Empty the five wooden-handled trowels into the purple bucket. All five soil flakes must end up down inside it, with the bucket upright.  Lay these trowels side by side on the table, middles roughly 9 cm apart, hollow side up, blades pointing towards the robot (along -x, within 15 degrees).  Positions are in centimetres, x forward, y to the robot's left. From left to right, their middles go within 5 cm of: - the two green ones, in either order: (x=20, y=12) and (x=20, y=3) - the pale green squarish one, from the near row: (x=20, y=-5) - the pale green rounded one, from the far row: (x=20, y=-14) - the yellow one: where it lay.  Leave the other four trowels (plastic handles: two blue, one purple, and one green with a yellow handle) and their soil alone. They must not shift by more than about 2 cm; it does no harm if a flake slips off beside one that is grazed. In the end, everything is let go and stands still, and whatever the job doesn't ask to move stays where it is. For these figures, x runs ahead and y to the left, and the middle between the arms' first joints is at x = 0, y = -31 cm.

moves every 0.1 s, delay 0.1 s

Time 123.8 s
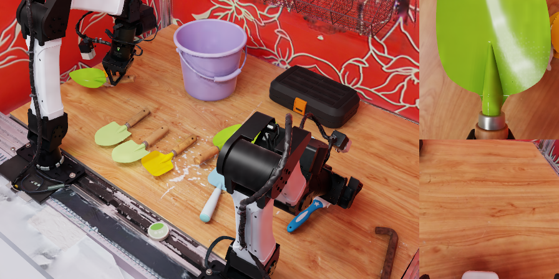C541 R575699445571545554566484427092 L426701538471596504516501599020

L482518501502493508490
L487517500503496507490
L487520498502497507490
L487518498501498507490
L488514499502498507490
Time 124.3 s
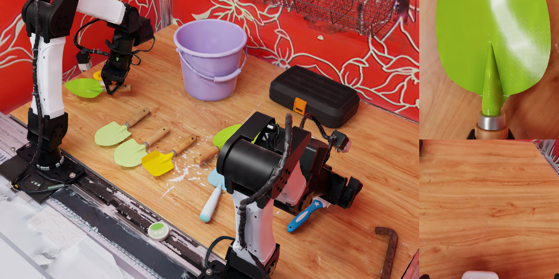C541 R575699445571545554566484427092 L424708539469595502511501599020

L488511499502498506490
L487510498501498507490
L486510497501498507490
L486510496500499507490
L486510495500499507490
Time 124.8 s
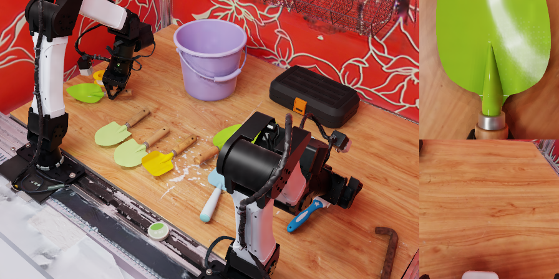C541 R575699445571545554566484427092 L424712539469595503510500599020

L487506496500499507490
L487503496500499507490
L487501496500499507490
L487501496500499507490
L487501496500499507490
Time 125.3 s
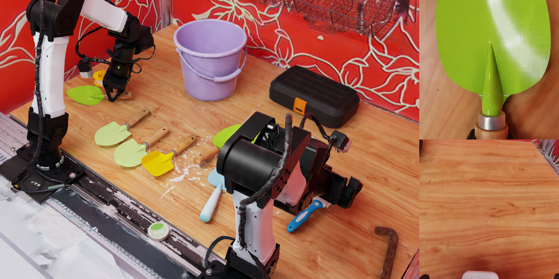C541 R575699445571545554566484427092 L424714540469595503510500600020

L488501495500499506490
L491500496500499505490
L495500497500499503490
L498499498
L499499497
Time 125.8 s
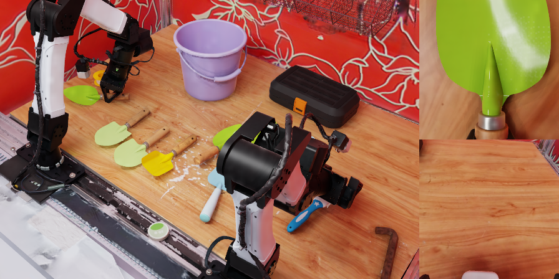C541 R575699445571545554566484427092 L421714539464593504509499600020

L499499497
L499499497
L500499498
hold
hold
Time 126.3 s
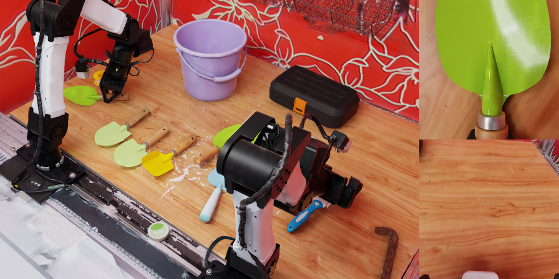C541 R575699445571545554566484427092 L421714538463593503508500600020

hold
hold
L501500500500501500521
L501500501500501500521
L500500501500500500515
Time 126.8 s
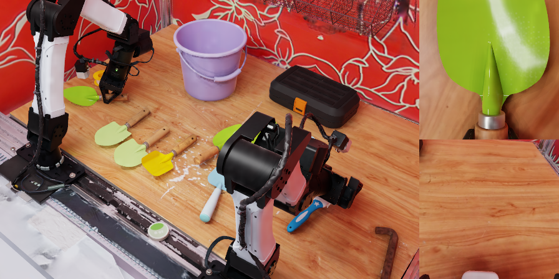C541 R575699445571545554566484427092 L421714538463593503508500600039

hold
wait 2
L501490501499501495500
L502481501499501491500
L503475500497505485500
L506470501496508479500
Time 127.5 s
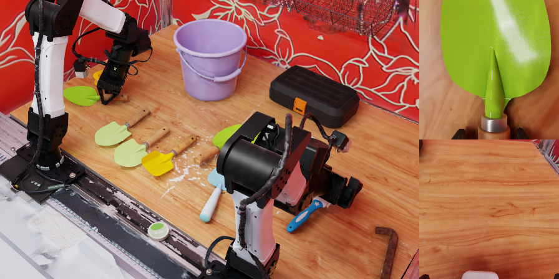C541 R575699445571545554566484427092 L419712538466594501509502600040

L508473501495513477500
L510478501494516476500
L512482500496518476500
L513482501498519476500
L513485501498539481500
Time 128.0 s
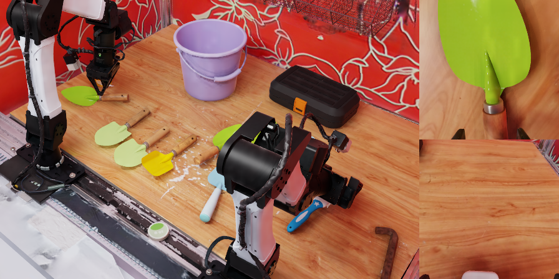C541 R575699445571545554566484427092 L419704538489599498523504597040

L512490501498558487500
L510494500498573492500
L508496501499580494500
L507496502499584494500
L507496502500585495500
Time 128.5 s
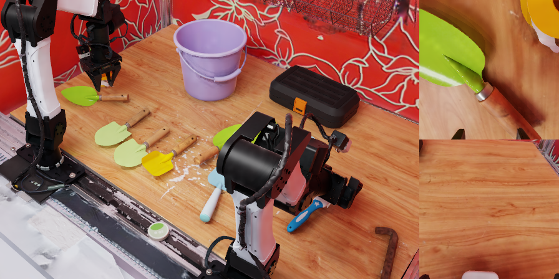C541 R575699445571545554566484427092 L420703539496600497586505551040

L506496503500586495500
L506496504500586495500
L506496504501587495500
L507496505501587494500
L507496506501587494500
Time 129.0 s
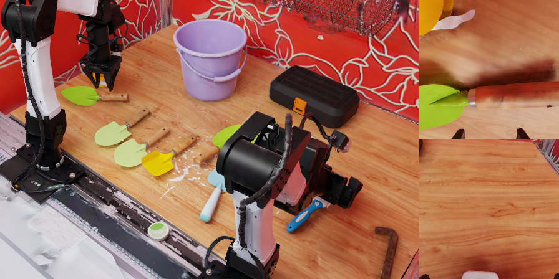C541 R575699445571545554566484427092 L421703538496600496588502453040

L507496506501587494500
L506496506501587495500
L506496506501587495500
L506496506502563495500
L507496506503539495500
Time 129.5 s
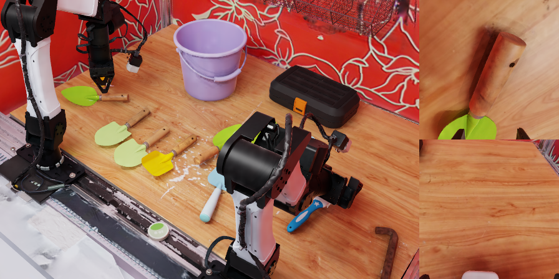C541 R575699445571545554566484427092 L421703538496600496509496400040

L507496506503520495500
L507496506503511495500
L507496506503506495500
L507496506503503495500
L507496506503501496500
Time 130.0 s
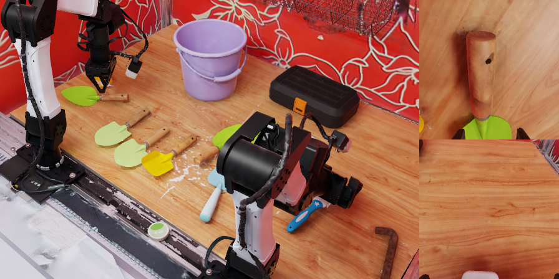C541 R575699445571545554566484427092 L421703538496600496491496400040

L507496506503500496500
L506496505503499496500
L504496504502499497500
L503497503
L501499501
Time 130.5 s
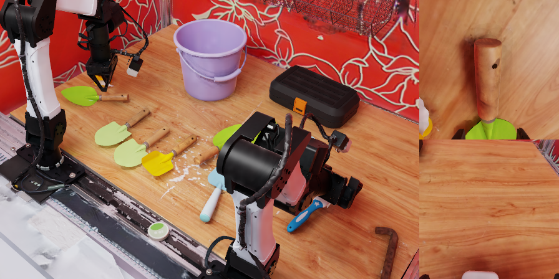C541 R575699445571545554566484427092 L423702539499600498491498400040

hold
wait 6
L504509500
L508517499
L508518499
L506524496
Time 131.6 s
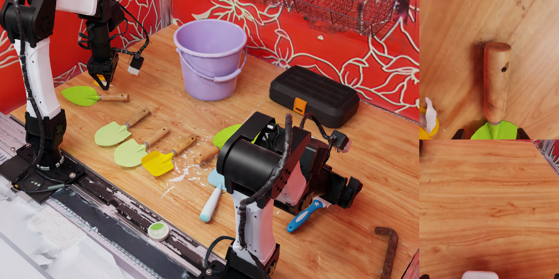C541 R575699445571545554566484427092 L424702541501600502492502400040

L503527494497501502500
L502527494497501502500
L501525494497501502500
L501522495
L501521494497501501500
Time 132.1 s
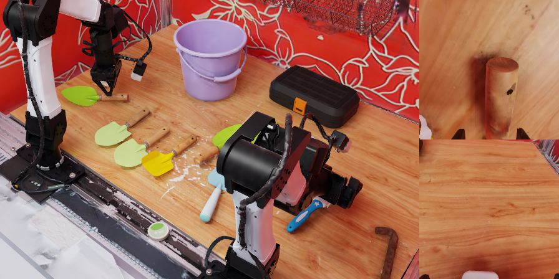C541 R575699445571545554566484427092 L425708541501600502492502400040

L500521493497501502500
L500521493497501502500
L500520493497501502500
L500517493497501502500
L500514492496501502500
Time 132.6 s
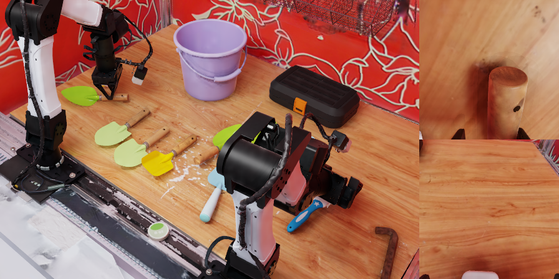C541 R575699445571545554566484427092 L426711542501600502492502400040

L500513492496501502500
L499513491496501502500
L499512491496501502500
L499511491496501502500
L499510492497500502500
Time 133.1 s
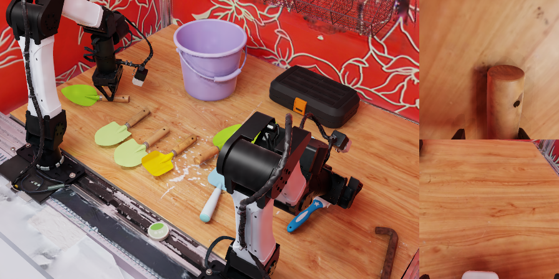C541 R575699445571545554566484427092 L426713541500600501492501400040

L499506495
L499502498
hold
hold
L499500500500500500472
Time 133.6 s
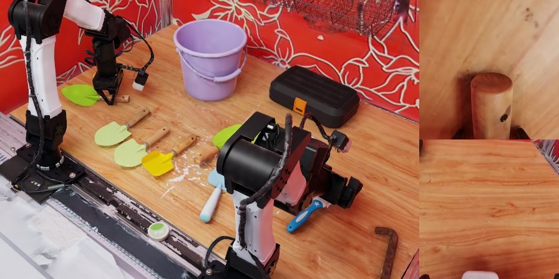C541 R575699445571545554566484427092 L426714539500600499492499400040

L499500500500500500472
L499500500500500500485
L499500500500500500492
L499500500500500500492
L500500500500500500492
L499494500
L499487500500499500490
L496478502500494500490
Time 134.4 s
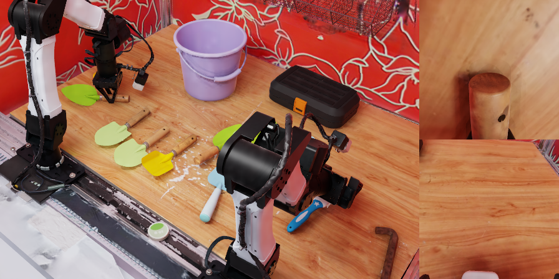C541 R575699445571545554566484427092 L426714539500600499492499400020

L494469503500488500490
L491464506501482499490
L488464507502477499490
L487467503501474499490
L488470501500473500490
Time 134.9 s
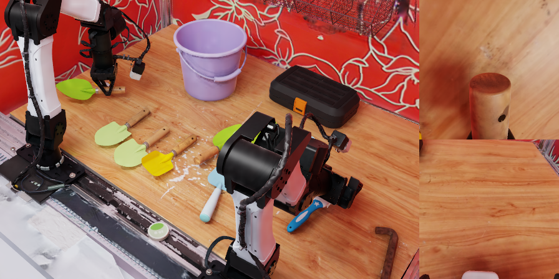C541 R575699445571545554566484427092 L422707541499600498512498401020

L490474500501472500490
L490475500502472500490
L489479500502472500490
L488481501502471500490
L487486503503471500490
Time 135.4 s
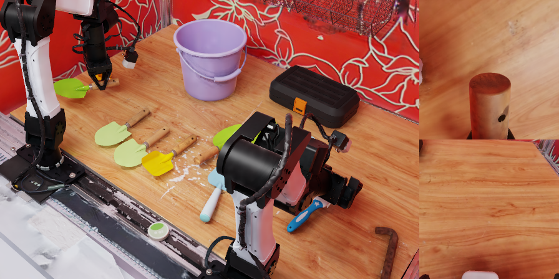C541 R575699445571545554566484427092 L417703540499600496546497411020

L487488504503471500490
L485496504504472500490
L484503503503472500490
L488511502503479500490
L493513504504487500490
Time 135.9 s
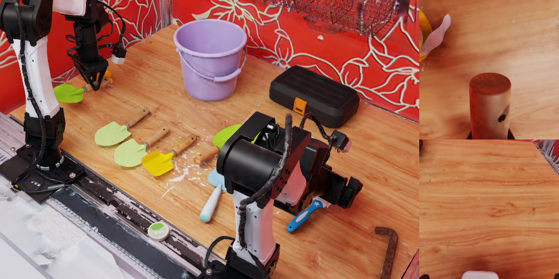C541 R575699445571545554566484427092 L412705540499600495570497429020

L498513506505493499490
L499512508504496499490
L499510508504497500490
L499509508503497500490
L499509505502498500490
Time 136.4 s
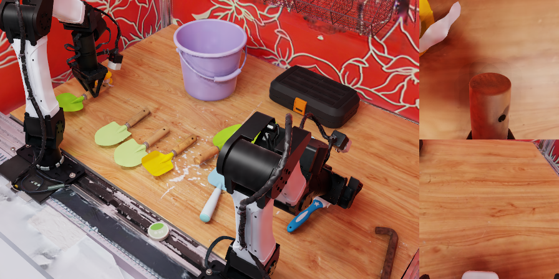C541 R575699445571545554566484427092 L412711540500600497574498433020

L499509505
L499508504
L499508504
L498505504
L498502504
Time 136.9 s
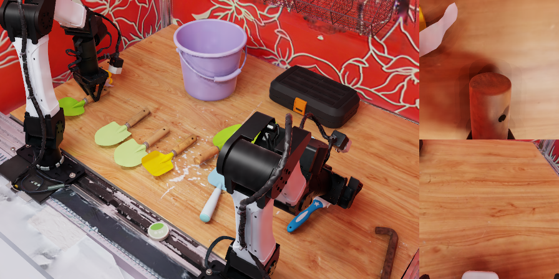C541 R575699445571545554566484427092 L412714540500600497574498433020

L498500504
L498500504
L498499503
L498499502
L499499502
L499499502
